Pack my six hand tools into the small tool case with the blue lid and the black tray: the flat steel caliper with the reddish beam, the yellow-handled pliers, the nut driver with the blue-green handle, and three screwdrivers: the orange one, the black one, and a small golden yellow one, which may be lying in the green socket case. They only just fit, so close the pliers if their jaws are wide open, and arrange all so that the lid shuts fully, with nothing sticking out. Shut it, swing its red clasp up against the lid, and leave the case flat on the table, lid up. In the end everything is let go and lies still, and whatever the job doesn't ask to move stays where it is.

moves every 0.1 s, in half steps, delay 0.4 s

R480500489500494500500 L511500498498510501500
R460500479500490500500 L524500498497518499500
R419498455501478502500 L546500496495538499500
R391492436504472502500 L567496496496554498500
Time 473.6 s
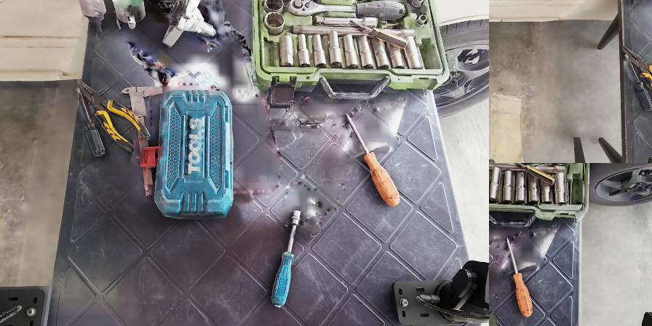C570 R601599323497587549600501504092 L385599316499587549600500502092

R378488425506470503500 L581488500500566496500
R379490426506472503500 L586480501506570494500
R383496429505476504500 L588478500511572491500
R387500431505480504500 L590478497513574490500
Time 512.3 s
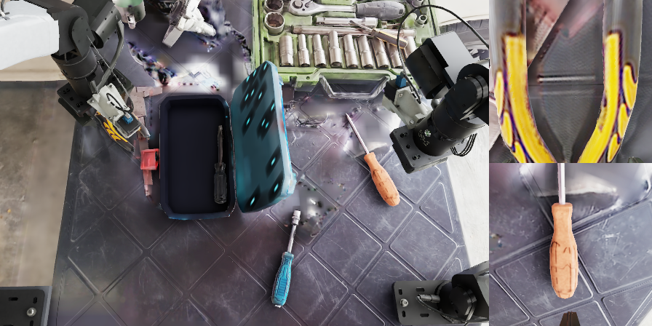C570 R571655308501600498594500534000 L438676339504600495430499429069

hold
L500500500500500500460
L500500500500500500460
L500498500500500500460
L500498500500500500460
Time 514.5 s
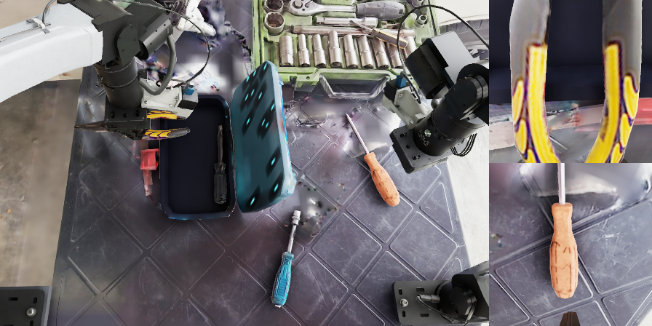C570 R571655308501600498594500534000 L455666328499600491515491402051

L564472495509376504490
L563472496511376503490
L557472499510384501490
L552470502512394500490
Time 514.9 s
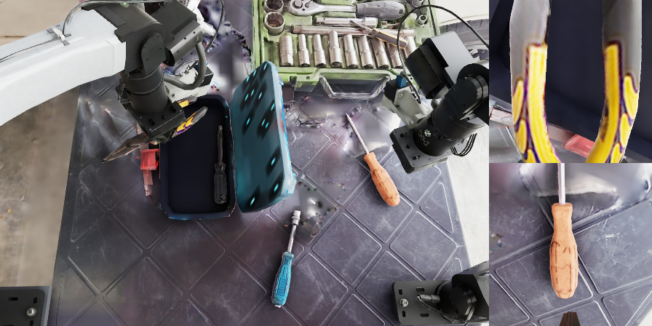C570 R571655308501600498594500534000 L466662324500600495566496425051

L541472507512416500490
L531474510512434500490
L518476515511458498490
L509478520511476498490
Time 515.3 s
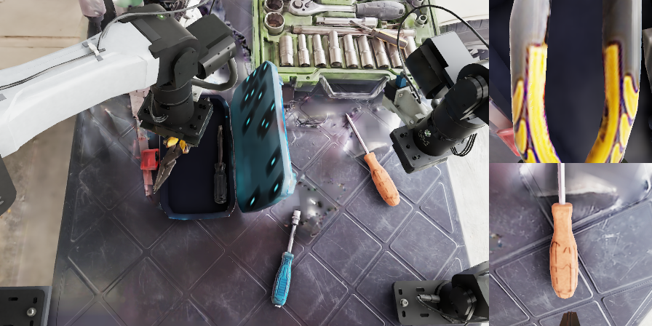C570 R571655308501600498594500534000 L475661319498600495596500472051

L506476522511488498490
L506478522511494498490
L505478520511496498490
L505478520511498498490
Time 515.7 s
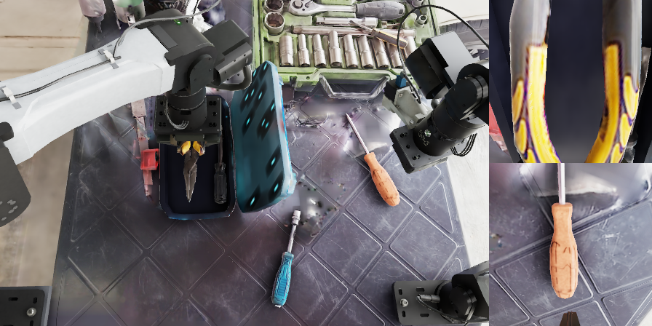C570 R571655308501600498594500534000 L479660317498600495600502502051

L503480517508498498490
L502486511
L499492505
L499496503
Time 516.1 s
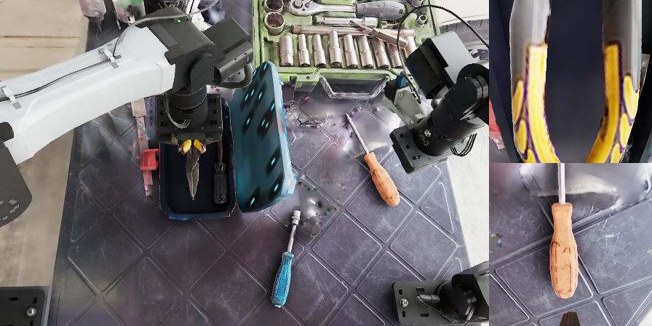C570 R571655308501600498594500534000 L479660318498600496600502506051

L501496502
L501496502
hold
hold
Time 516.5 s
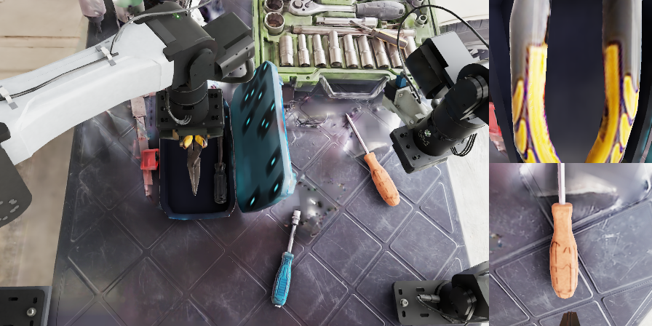C570 R571655308501600498594500534000 L480658319499600499600501506051

hold
R499522498500500500540 L499514498
R498542497500498500540 L498530497500496500490
R498570489497498499534 L493552492
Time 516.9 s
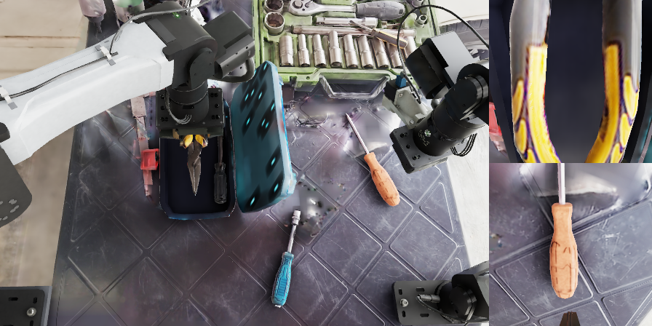C570 R571655308501600498594500534000 L480658319499600499600501506051

R500588479492498498513 L485570486496494505490
R499582478492498498506 L483564487496496505490
R499570478492498498500 L484556488496496505490
R500552479 L487544489
R498544480 L486540487
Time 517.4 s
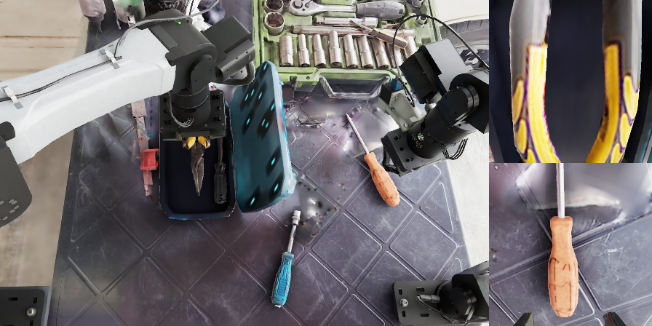C570 R571662309500600500594500534048 L481662320500600500600500508051

R499532482 L486536487496500505490
R499526482 L486532487496500505490
R500518484 L487526489496500505490
R500514484 L487522489496500505490
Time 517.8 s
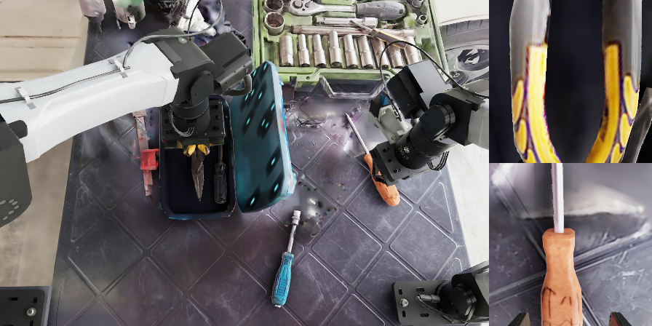C570 R570672308500600499594500535051 L480669320500600501600500509051

R501514486 L487522489496500505490
R499512487 L489522488496500505490
R499512487 L489522488496500505490
R500510488 L491516492
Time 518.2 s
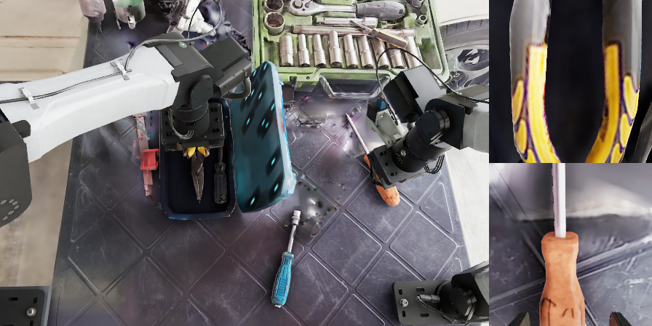C570 R570674308500600499594500535051 L480670320500600501600500509051

R500506493 L495510496
R500504496 L496506498
L497506499
L499504498
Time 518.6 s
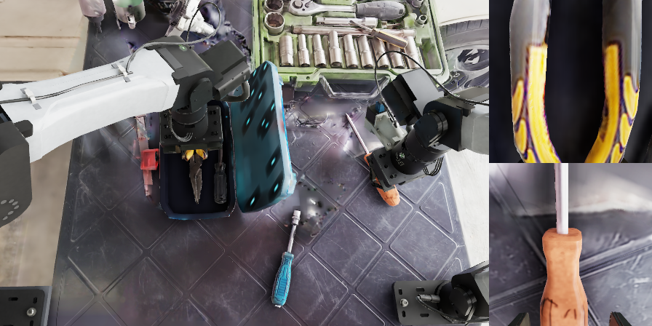C570 R570675307501600497594500535051 L479672319499600500600501509051

hold
hold
R500500500500500500460 L500502500500500500516
R500500500500500500460 L500502500500500500516
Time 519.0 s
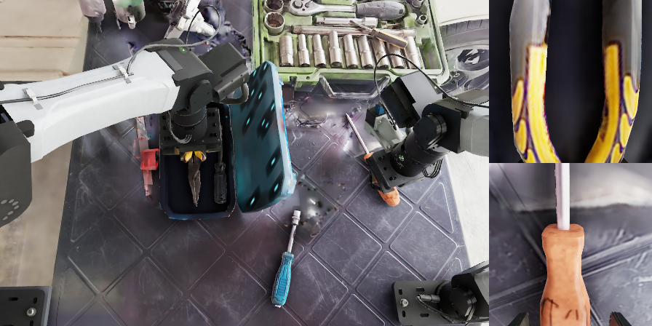C570 R570675306501600497594500535051 L479672318498600499600502509051

R500500500500500500470 L500502500500500500514
R500500500500500500472
R501500502500500500472
R501500502500500500472
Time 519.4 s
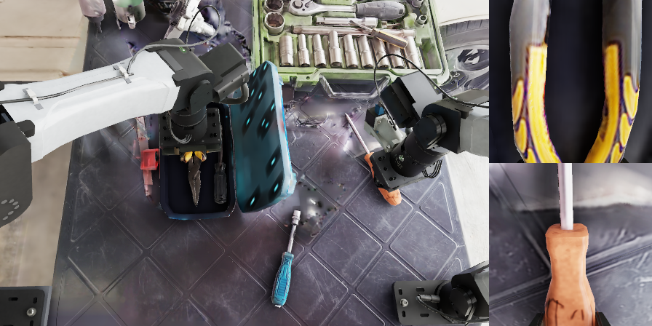C570 R570675306501600497594500535028 L479672318499600499600501509066

R500484500 L497496499
R500468500 L495492499
R500432504 L490482499
R495400515508500502490 L487472498
R488378532516500507490 L486462496
R485370538518500508490 L487452501
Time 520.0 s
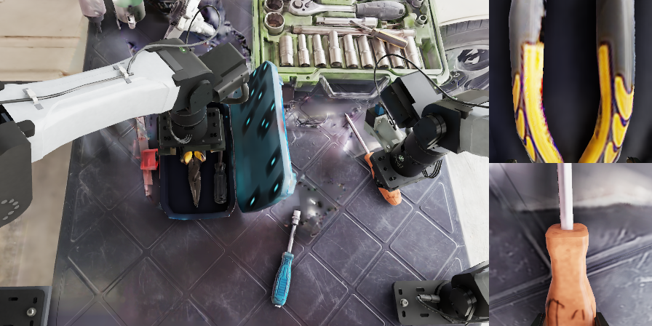C570 R571675305501600496594500535028 L479672318499600499600501509066

R477374532517500506490 L487444505
R468378525516500507490 L489434509506500494500
R431382521517500509490 L488426511507500492500
R400384518519502512490 L490422515508502491500
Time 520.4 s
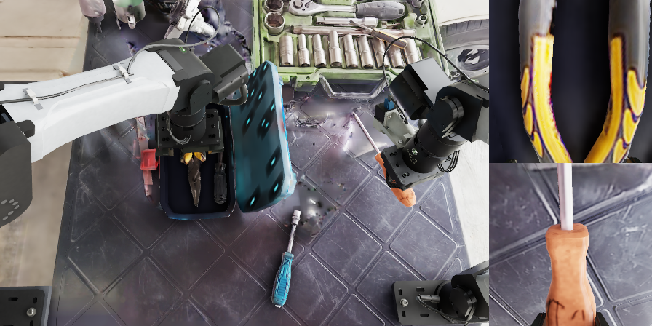C570 R571661303503600491594500535029 L477672317496600497599504509066

R367402514518504515490 L488422519508502491500
R352426507513508515490 L485426522508500491500
R346440501508512514490 L489428529510500490500
R345440499506514515490 L490426531510502490500
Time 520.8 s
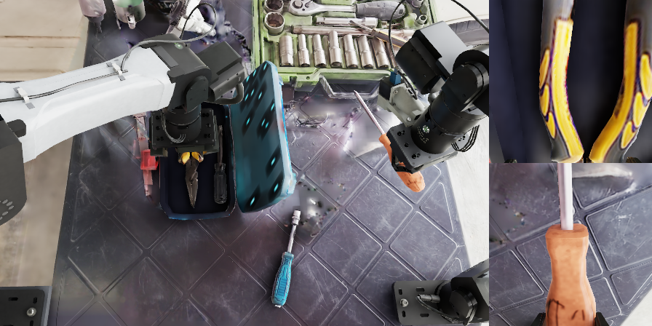C570 R565646304502600494593500538029 L475670316495600496599505510066

R344438502507516517490 L484426541512502489500
R343440500508514518490 L477428548512500489500
R342464498505518520490 L468434557512500489500
R344486497500520523490 L465438564512500489500
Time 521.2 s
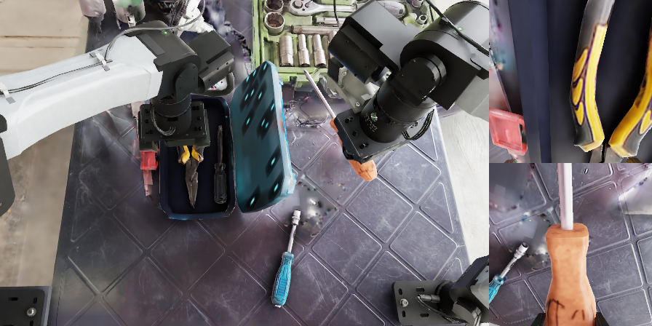C570 R537635305497600500591503541029 L471665318494600494599507511066

R356526498490526527490 L464446567513500490500
R360552502486530531490 L465452568511500491500
R372570498479532531490 L464462567509500492500
R376576493473530529490 L463472568508500493500
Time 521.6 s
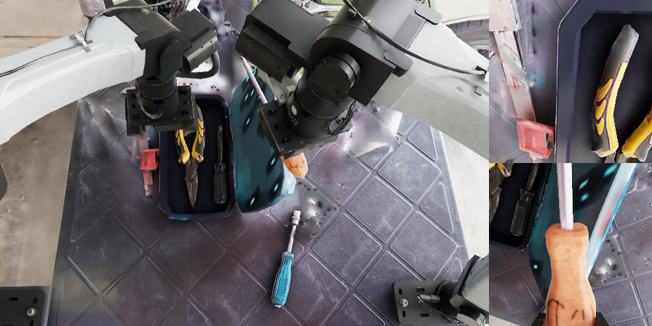C570 R510631304490599503592508537029 L465662324495600494599506514066

R392574488471526526490 L465484559505500497500
R404570486471524521490 L469494550
R428546486476518518490 L479494540
R445526488481514515490 L484490532
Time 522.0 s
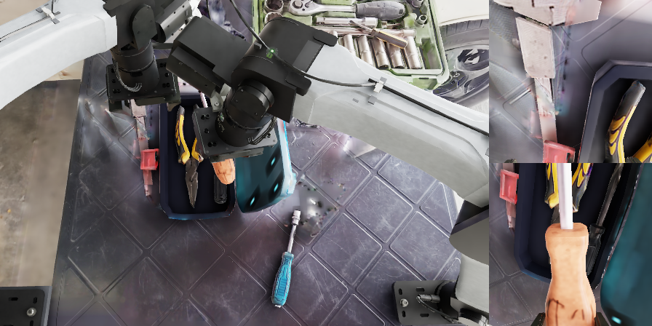C570 R490643305476597500594524525029 L459659333498600498598502518066

R465500492488510511490 L492486523
R479488496493506508490 L497486515
R485484497497502506490 L500486512
R487484501500500507490 L500486512
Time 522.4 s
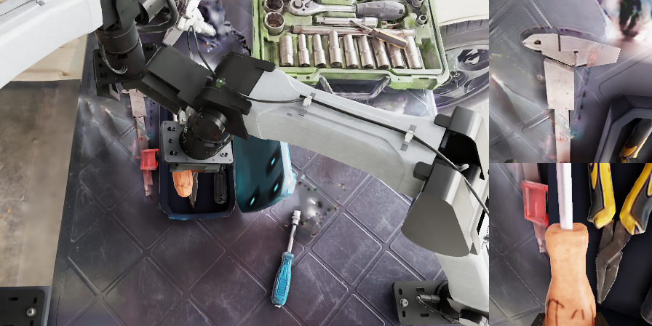C570 R475658304465593491593536510029 L454659340498600498598502519066

R487484501500500507490 L500486512
R487484501501500506490 L500486512
R489484502 L501490509
R489486502 L499494505
